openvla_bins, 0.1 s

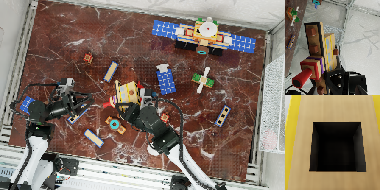R -82 47 1135, -76 -38 53, 38 40 83, 31. L -195 14 1124, 95 -32 7, -8 -43 -90, 39. Camera 1361, 0 -17 -98

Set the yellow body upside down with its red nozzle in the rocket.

132 125 132 134 152 127 0 128 128 128 128 128 128 104
